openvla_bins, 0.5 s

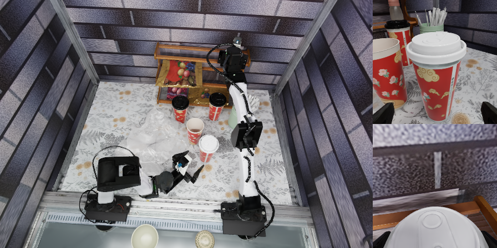R 237 -353 1024, 24 -68 70, 97 23 -11, 90. L 35 164 922, 71 -56 42, 70 62 -35, 94. Camera 1002, 2 -53 -85

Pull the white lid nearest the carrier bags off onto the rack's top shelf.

129 128 128 128 128 128 235 128 128 128 128 128 128 254
